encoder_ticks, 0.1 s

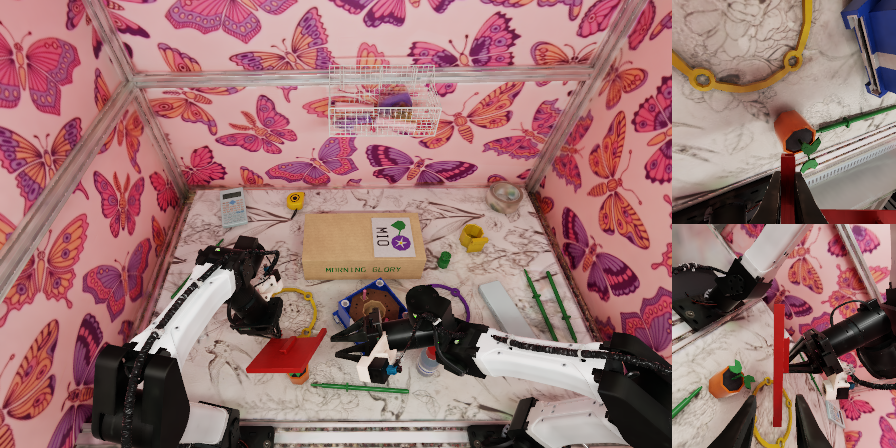R joints 53 77 34 26 -40 -62, 137 64 191, -8 97 -22, 62 22 75, 30. L joints -11 80 61 -75 20 -3, 192 204 120, -14 -33 -93, -11 -93 35, 10. Camera -128 62 880, 64 1 -77, 0 -100 -1
2650,2929,2438,2348,1592,1344,30,1919,2956,2737,1198,2278,2010,10

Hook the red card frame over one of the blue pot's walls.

2650,2927,2438,2346,1599,1348,31,1910,2954,2741,1194,2295,2014,0
